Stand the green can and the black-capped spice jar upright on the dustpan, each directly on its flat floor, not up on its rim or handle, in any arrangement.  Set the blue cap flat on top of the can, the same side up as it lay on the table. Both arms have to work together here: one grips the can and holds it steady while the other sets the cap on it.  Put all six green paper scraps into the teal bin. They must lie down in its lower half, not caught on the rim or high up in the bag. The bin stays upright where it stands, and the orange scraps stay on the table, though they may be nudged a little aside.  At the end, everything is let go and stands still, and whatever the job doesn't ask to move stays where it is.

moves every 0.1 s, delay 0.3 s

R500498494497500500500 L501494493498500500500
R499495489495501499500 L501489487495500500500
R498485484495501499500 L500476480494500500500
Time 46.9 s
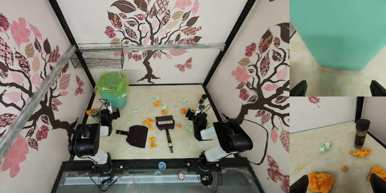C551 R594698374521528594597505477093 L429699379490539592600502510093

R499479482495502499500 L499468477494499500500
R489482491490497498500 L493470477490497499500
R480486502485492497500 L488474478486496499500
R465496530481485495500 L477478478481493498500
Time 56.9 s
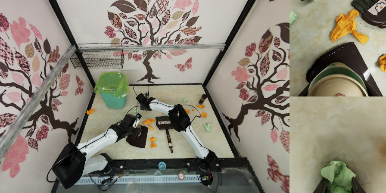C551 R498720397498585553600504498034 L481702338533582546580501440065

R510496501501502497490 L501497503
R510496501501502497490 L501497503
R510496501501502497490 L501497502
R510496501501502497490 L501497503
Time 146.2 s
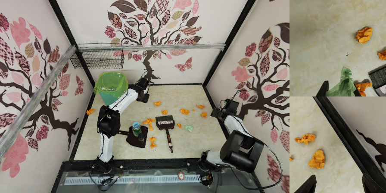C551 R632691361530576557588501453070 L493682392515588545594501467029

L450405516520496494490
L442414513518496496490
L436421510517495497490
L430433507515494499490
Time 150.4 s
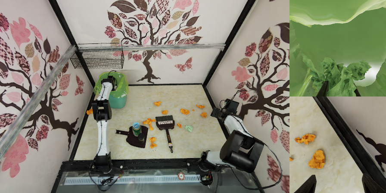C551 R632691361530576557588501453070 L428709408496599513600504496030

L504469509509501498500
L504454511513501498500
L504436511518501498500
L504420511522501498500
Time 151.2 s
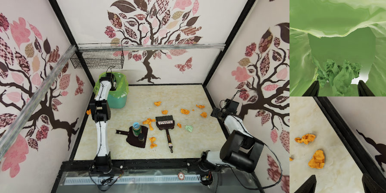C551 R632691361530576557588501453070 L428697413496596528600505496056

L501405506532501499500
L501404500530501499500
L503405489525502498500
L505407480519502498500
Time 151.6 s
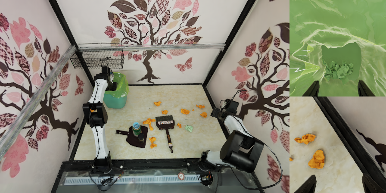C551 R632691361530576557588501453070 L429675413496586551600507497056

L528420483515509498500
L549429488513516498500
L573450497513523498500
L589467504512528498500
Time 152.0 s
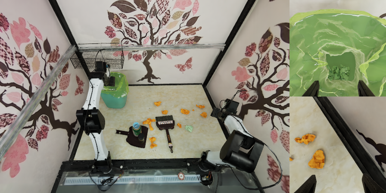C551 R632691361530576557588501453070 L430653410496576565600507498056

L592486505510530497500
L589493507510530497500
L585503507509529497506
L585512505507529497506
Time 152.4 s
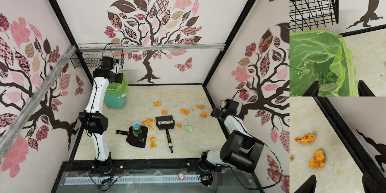C551 R632691361530576557588501453070 L452643408511571569597507477056

L586517501506529497506
L587516497506530497500
L587514491507530496505
L586513487507529495500
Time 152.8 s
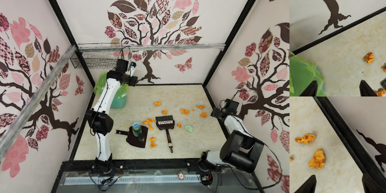C551 R632691361530576557588501453070 L478649407531570564587506451062

L585513482507529495500
L584513479507529494500
L582513475506529494505
L581512471506529494505
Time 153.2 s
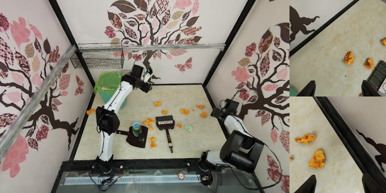C551 R632691361530576557588501453070 L505659401548571551569505428067

L580511467506528493506
L579507464506528492500
L578502460506528490500
L576500457506528490500
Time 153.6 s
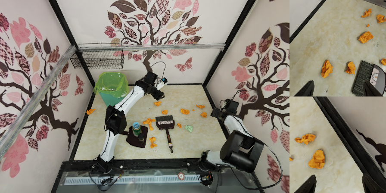C551 R632691361530576557588501453070 L529670391560572535547504412072

L573501453505528490505
L571503449504528490505
L567505446504528489505
L565507444504527489500
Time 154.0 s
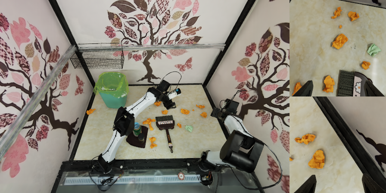C551 R632691361530576557588501453070 L551680376568572517522502402076

L560514446504526488500
L557520449504524487500
L543532470504516487500
L531542491505508488500
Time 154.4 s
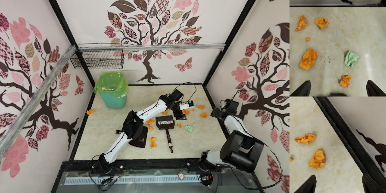C551 R632691361530576557588501453070 L570689357571570498496501400081

L522545502503503491500
L521542506502501493500
L522528504502501493500
L520518503502501493500
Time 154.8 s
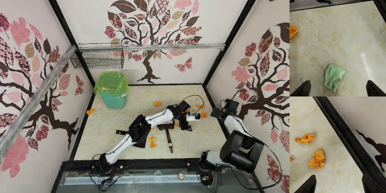C551 R632691361530576557588501453070 L580705345572568488482502402081

L517508500501502494500
L514502499500502495500
L510501498499501496500
L507501499499501497500
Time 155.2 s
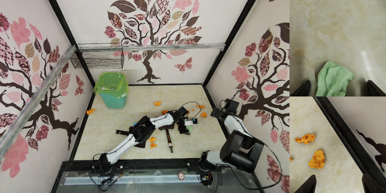C551 R632691361530576557588501453070 L582721345571569487482501402081

L507501499499501497500
L506501499500502497500
L506501499500502497500
L506501499500502497500
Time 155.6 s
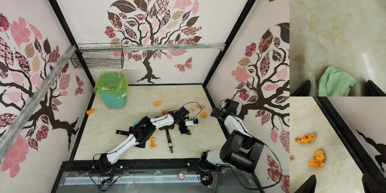C551 R632691361530576557588501453070 L584721345572568488482502402081

L506501498499501497500
L506501499499501497500
L505501499
L505501498
L504501498
L504501499
L504501499
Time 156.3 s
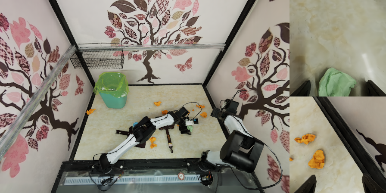C551 R632691361530576557588501453070 L584721345573567487482502402081

L504501499
L504501499
L504501499
L504501498
L504501499
L503501499
L503501499
L503501499
L502501499
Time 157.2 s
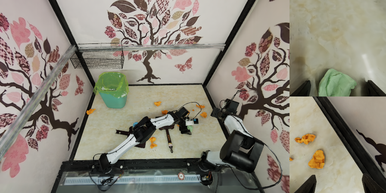C551 R632691361530576557588501453070 L585721345573567487481502402081

L502501499
L502501499
L502501499
L502501499
L502501499
L502501499
L502501499
L502504498500501500460
L501506498499501501460
L500506498499501501460
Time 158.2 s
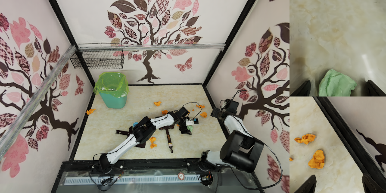C551 R632691361530576557588501453070 L585721345574566487481502402081

L498507499500500501460
L497504499500500502461
L497502499500500502461
L496486500501497502461
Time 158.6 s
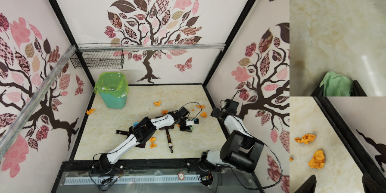C551 R632691361530576557588501453070 L586721345575565486481502402040

L496470501502493501490
L493446500503488501490
L491421500504484501490
L493394502505482497490
L495373505507482493490
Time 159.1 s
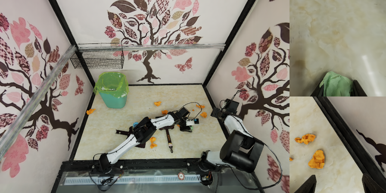C551 R632691361530576557588501453070 L585721345574567488483501401040

L490370507506481492490
L485378508505479493490
L474388521504477493490
L463395531503476494490
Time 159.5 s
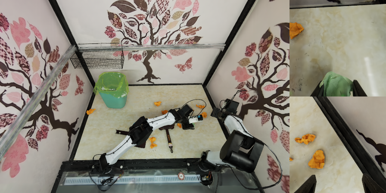C551 R632691361530576557588501453070 L584700344573568501497505400040

L451405545503476494490
L442413557504476494490
L430429564503477495490
L426440563503478496490
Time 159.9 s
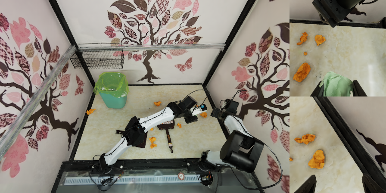C551 R632691361530576557588501453070 L580674348574565517516507402040

L424446556503480496490
L423452549502481497490
L421456543502481498490
L419457540502481498490
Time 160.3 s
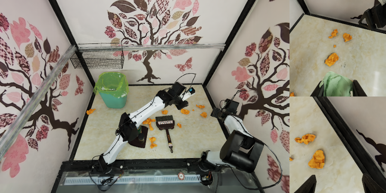C551 R632691361530576557588501453070 L562661369568565534538508408040

L416457536502481499490
L414456532502480499490
L412457527502480499490
L410456522502480499490
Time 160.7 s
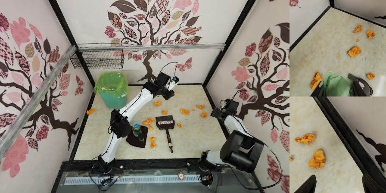C551 R632691361530576557588501453070 L540656386560566545555507417040

L409456517502480499490
L408457513502479499490
L408458509503478499490
L408458507504478499490
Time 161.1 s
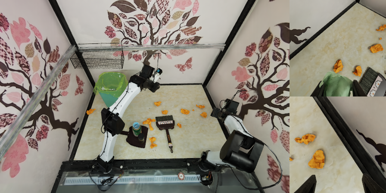C551 R632691361530576557588501453070 L514651398548568555571506430040

L407459505505477499490
L407463503504476499490
L407468501504475499490
L408471499504474499490
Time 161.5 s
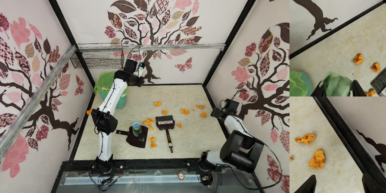C551 R632691361530576557588501453070 L486646405534570563585506448040

L408470496506474500490
L408470493506473500490
L419486498506476500490
L429502505505479501490
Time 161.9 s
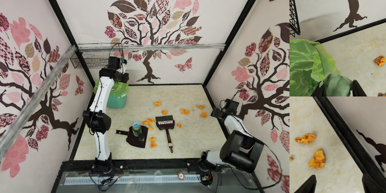C551 R632691361530576557588501453070 L457644410517571569596506471040

L458525509501488501490
L481537514498495501490
L495549509490498501490
L498562502482499500490
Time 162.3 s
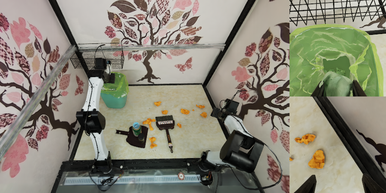C551 R632691361530576557588501453070 L432649411500573568600506494040

L502566496476500498490
L506561490475500495490
L510548490478501492490
L513543487480501490490
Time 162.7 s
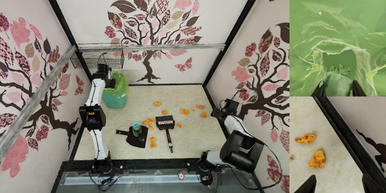C551 R632691361530576557588501453070 L430670414499583555600504496040

L515539488483501488490
L515538487484501488490
L511530489488501491490
L507521492491500493490
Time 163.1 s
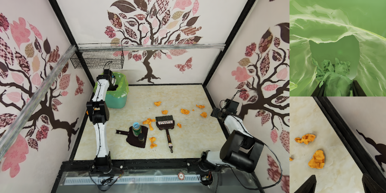C551 R632691361530576557588501453070 L432691413504594534600497494039

L503506494495500496490
L501495496498499497490
L500489496
L500489495
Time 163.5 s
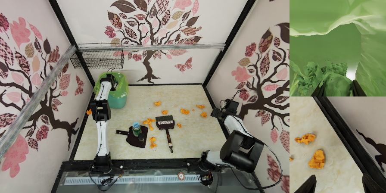C551 R632691361530576557588501453070 L435704411512597520599489494039

L499489495
L499491495
L499491495
L499491495
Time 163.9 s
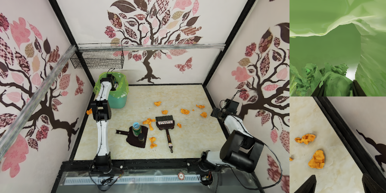C551 R632691361530576557588501453070 L435705412513597520599488494039

L499491495
L499491495
L499491496
L499491497
L499491497
L500491498
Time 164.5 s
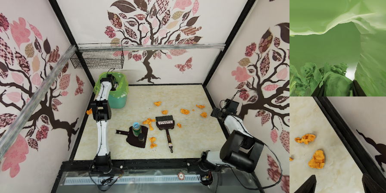C551 R632691361530576557588501453070 L435705411513597519599487494039

L500491499
L500491500
L499491500
L500491500
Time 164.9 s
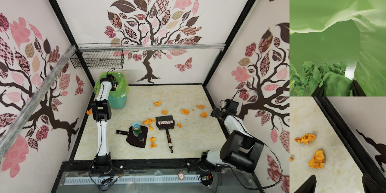C551 R632691361530576557588501453070 L436705410514597518599487495039

L499492500
L499492500
L499492500
L499492500
L499492501
L499492500
L499492500
L499492501
L499492501
L499492501
L499492501
L499493501
L499493501
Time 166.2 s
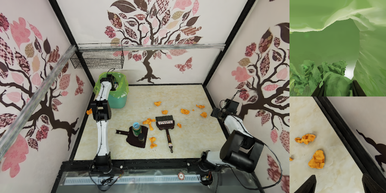C551 R632691361530576557588501453070 L436704410514597518599486495039

L499491509505500501530
L498489516509500501530
L498489512507500501526
L499491506505500500500
L495478506508499504500
L490464510512499507500
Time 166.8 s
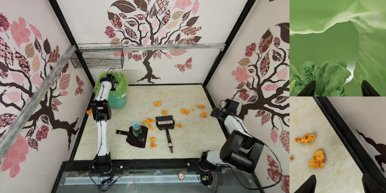C551 R632691361530576557588501453070 L436704411514597520599487495067

L485443513518498511500
L482428515523497514500
L482420513527497515500
L482418513530497514500
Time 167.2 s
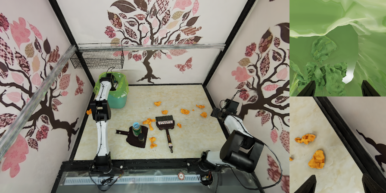C551 R632691361530576557588501453070 L435700412512596524599489494067

L485420511531498511500
L489422510531498508500
L494424504527499505500
L497424499525500504500
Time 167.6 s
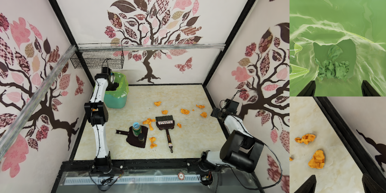C551 R632691361530576557588501453070 L431678413502589545600500496067

L497432493519500503494
L498441486513500503494
L497450489511500503495
L496454491510499503500
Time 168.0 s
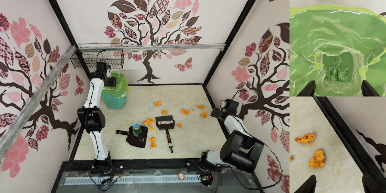C551 R632691361530576557588501453070 L431657412499576564600504497066

L495463494509499503500
L495470496508499503500
L495478498507499503500
L495483500506499503500
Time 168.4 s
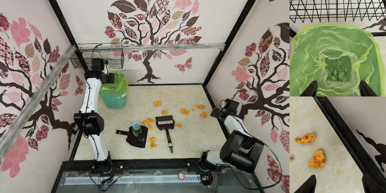C551 R632691361530576557588501453070 L431644408499571570600504497061

L495492505504499502500
L494501508502499502500
L494500508502499502500
L494500508502499502500
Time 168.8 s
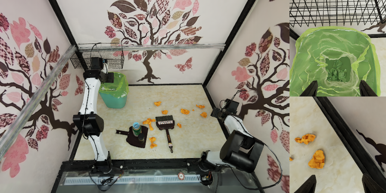C551 R632691361530576557588501453070 L431642407499570571600504497061

L494500508502499502500
L494499508503499502500
L494499508503499502500
L494499508503499502500
L495499508503499502500
L495499508503499502500
L495499508503499502500
L495499508503499502500
L495499508503499502500
L495499508503499502500
L496500507502500502500
L496501506
L497502505
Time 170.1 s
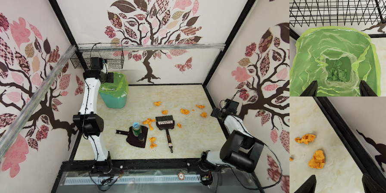C551 R632691361530576557588501453070 L431642408499570572600504497061

L498502505
L498502505
L498501504
L498501504
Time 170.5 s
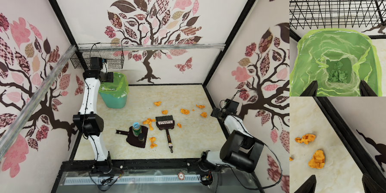C551 R632691361530576557588501453070 L430641408499569572600505497061

L498501504
L498501504
L498501504
L498501504
L498501504
L498501504
L498501504
L499499502
L499498501
L499497501
L499497501
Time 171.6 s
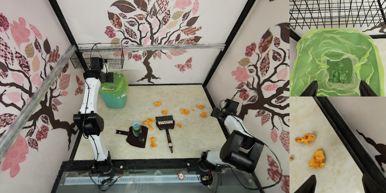C551 R632691361530576557588501453070 L430642409498569572600506497061

L500497501
L499497501
L500497501
L500497501
L500497501
L500497501
L500497501
L500497501
L500497501
L500497501
L500498500
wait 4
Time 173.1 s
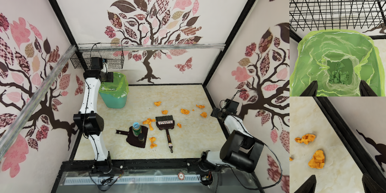C551 R632691361530576557588501453070 L430642409498569573600506497061

done
